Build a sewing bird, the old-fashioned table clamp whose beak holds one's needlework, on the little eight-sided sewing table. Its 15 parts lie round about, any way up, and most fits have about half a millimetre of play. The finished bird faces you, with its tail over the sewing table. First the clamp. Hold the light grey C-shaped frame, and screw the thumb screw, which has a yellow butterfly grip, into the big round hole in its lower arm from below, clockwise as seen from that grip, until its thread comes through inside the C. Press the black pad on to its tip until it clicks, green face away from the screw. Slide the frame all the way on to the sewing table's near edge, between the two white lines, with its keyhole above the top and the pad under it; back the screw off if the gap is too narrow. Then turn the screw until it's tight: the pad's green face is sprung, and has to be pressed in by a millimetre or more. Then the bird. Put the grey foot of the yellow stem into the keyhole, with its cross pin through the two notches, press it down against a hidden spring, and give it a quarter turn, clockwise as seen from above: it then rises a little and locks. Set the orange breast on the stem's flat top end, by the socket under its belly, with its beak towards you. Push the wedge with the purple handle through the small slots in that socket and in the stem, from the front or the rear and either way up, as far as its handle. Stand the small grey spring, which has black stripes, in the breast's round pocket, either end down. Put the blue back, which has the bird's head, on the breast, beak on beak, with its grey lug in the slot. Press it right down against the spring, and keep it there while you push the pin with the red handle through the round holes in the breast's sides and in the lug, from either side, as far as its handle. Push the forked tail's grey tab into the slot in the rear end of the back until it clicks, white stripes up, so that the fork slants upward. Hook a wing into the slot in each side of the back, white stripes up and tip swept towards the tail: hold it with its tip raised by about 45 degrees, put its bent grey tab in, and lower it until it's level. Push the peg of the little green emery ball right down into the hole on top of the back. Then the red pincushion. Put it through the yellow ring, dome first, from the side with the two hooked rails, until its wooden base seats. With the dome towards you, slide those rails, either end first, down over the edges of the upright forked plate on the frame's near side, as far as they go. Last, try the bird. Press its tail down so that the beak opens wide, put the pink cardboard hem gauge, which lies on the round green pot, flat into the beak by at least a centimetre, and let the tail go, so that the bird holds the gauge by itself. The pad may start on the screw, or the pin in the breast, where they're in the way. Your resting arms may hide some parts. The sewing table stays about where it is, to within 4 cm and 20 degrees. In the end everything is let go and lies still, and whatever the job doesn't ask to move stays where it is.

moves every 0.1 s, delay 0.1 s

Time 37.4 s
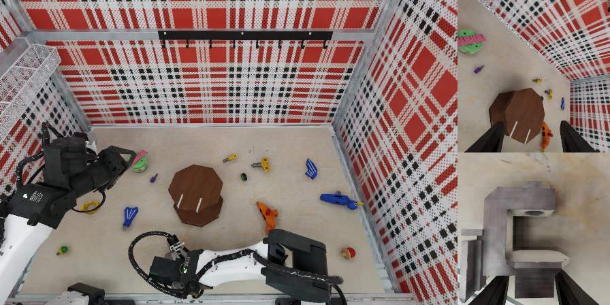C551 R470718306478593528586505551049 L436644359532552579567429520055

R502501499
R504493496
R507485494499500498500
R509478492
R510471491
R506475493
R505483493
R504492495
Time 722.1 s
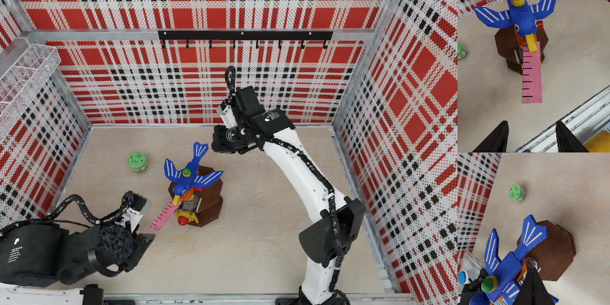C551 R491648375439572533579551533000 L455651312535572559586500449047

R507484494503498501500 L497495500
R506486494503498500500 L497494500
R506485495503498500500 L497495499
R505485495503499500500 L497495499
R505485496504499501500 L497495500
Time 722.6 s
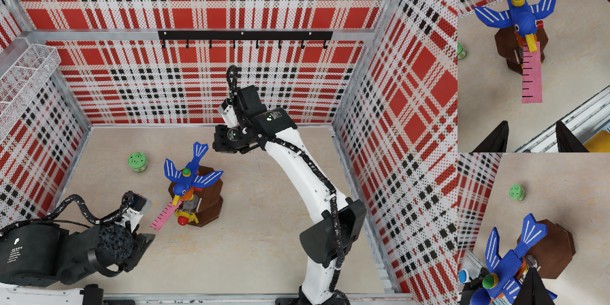C551 R492647375439572533579551534000 L455651312535572559586500449047

R505488496503499500500 L497495500
R505488496503499500500 L497495499
R505488496503499500500 L497495499
R505488496503499500500 L497495500
R505488496503499500500 L497495500
R505488496503499500500 L497495500
R504488496503499501500 L497495500
R503489497503499501500 L497495500
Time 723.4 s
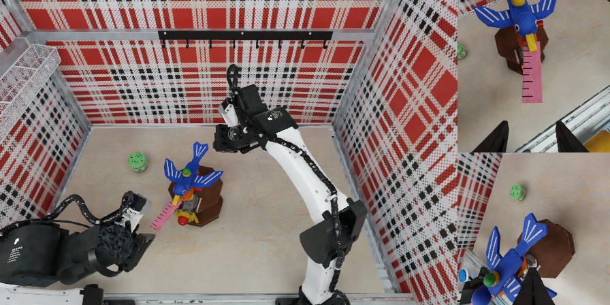C551 R492646374439572533579551535000 L455651312535572559586500449047

R502492498 L497495500
R501497499 L498495499
L498495500
L498497500
L498499499
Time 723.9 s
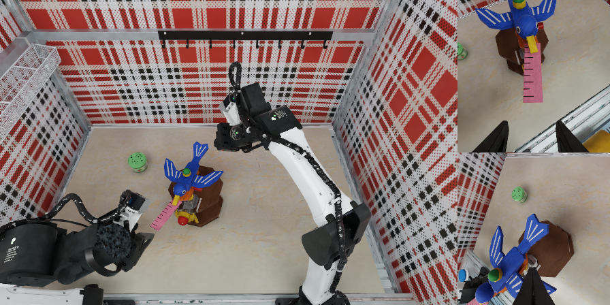C551 R493644374439571534579550536000 L455650312535572560586500449047

L499499500
L499499500
hold
L499498499
L499498500
R509500498500500500537 L490498500
R516500496500501500537 L483497500
R520501495500501500523 L479498499
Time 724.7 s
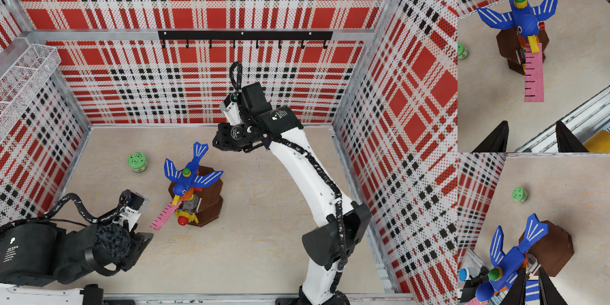C551 R495643374438571535578551536036 L453650312534572560587500451047

R513504496 L484499498
R509506497499499499513 L487501497
R507509498498498499513 L489502497
R509510498497499499507 L490503496499502502500
R509509497 L491502496499503502500
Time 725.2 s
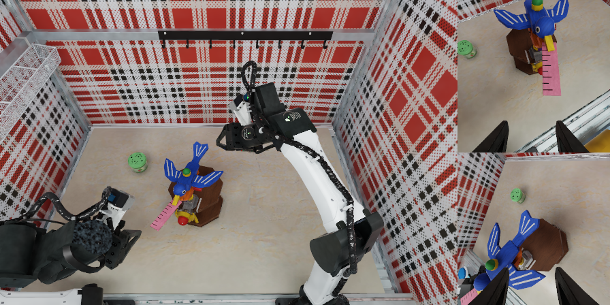C551 R501642373438570536578551536049 L447648313534571562588500452047

R508507496 L491502496499503501500
R508507495 L491502496499503501500
R508507496 L491502496499503501500
R505508497 L494503496498503501500
R502508498 L498504496498502502500
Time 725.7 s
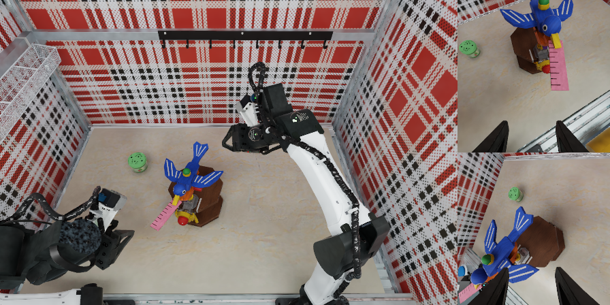C551 R504642372438570536578551536050 L443648312534570562588500452047

R500508498 L500504496498503502500
R499508499 L501504496498503501500
R499508499 L501503497
R500508499 L502503496498503501500
R499508499 L502503497
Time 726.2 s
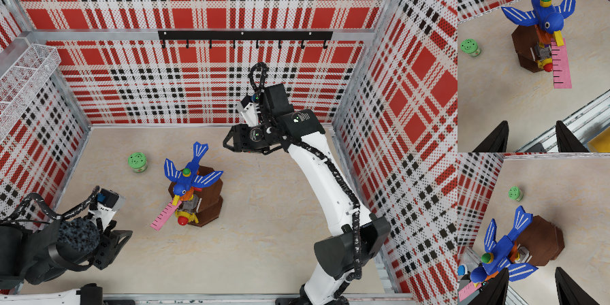C551 R504642371438570536578551536050 L443648312534571562588500452047

R499508499 L502503497
R499508499 L502503497
R500508500 L502502497
R500508500 L502502497
R499507500 L502502497
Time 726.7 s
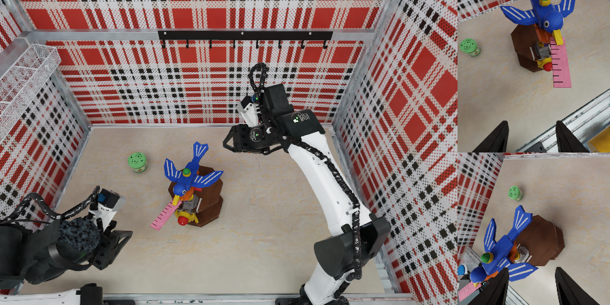C551 R504642371438570535578551536050 L443648312534571561587500451047

R500506500 L501502498
R499506500 L501502498
R499506500 L501502498
R499506500 L501502498
R500506500 L501502498
R499506500 L501501498
R499505500 L501501498
R499503500 L501501499
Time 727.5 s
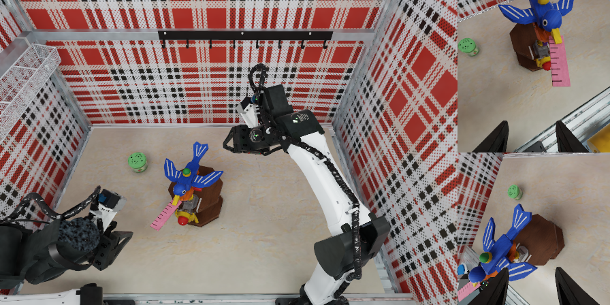C551 R504643371438571535578551536050 L443648312535572560587500450047

R499503500
R499503500
R500503500
R499503500
R499503500
R499503500
R499503500
R499503500
R499503500
R499503500
R499503500
R499503500
R500503501
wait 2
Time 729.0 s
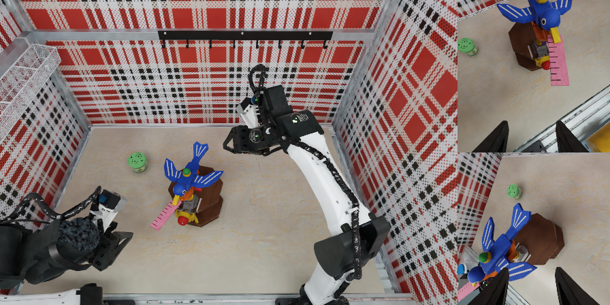C551 R504644371438571534578551536050 L443649312535572560586500450047

done
